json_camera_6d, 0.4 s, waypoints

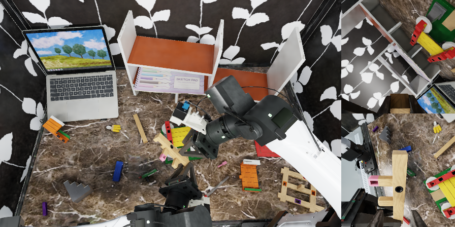R 38 89 554, -68 42 60, 29 -60 75, 35. L 47 156 599, 28 -59 75, -69 42 59, 23. Camera 818, 1 -49 -87
{"right": {"position": [0.038, 0.089, 0.554], "rotation": [-0.675, -0.681, -0.284, 0.288, -0.597, 0.748], "gripper": 0.035}, "left": {"position": [0.047, 0.156, 0.599], "rotation": [0.663, 0.688, 0.295, -0.693, 0.416, 0.588], "gripper": 0.023}}

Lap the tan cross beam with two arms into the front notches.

{"right": {"position": [0.023, 0.097, 0.567], "rotation": [-0.676, -0.679, -0.285, 0.288, -0.600, 0.746], "gripper": 0.036}, "left": {"position": [0.046, 0.154, 0.596], "rotation": [0.670, 0.682, 0.294, -0.686, 0.417, 0.596], "gripper": 0.008}}
